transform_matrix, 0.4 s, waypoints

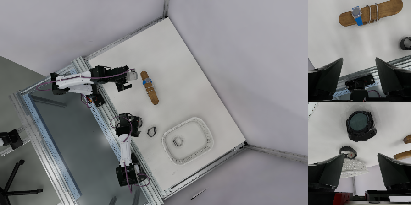R 169 -60 80, 24 4 -97, 54 82 17, 85. L 243 217 213, 53 -19 -83, -34 -94 0, 84. Camera 246 -106 1397, 7 10 -99, 86 -51 1
right matrix: -0.804 0.542 0.245 0.169 0.567 0.823 0.043 -0.060 -0.178 0.173 -0.969 0.080; gripper: 0.085
left matrix: 0.778 -0.341 0.528 0.243 -0.284 -0.940 -0.189 0.217 0.561 -0.003 -0.828 0.213; gripper: 0.084

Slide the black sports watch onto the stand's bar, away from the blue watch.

right matrix: -0.922 0.298 0.246 0.152 0.297 0.954 -0.043 -0.038 -0.247 0.034 -0.968 0.072
left matrix: 0.777 -0.341 0.529 0.243 -0.284 -0.940 -0.189 0.217 0.561 -0.003 -0.828 0.214; gripper: 0.085
